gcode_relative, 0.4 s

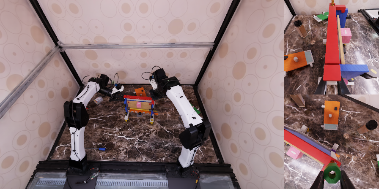R 386 -139 265, 42 19 -88, 41 -91 -1, 25. L 419 82 197, -8 -86 -50, -100 10 0, 20. Camera -121 -72 885, 64 2 -77, 2 -100 -1

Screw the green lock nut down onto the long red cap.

T1 G91 G1 X0.3 Y0.5 Z-10.6 A0.0 B-0.4 C0.0 S0.0
T2 G91 G1 X0.0 Y0.0 Z0.0 A0.0 B0.0 C0.0 S0.0
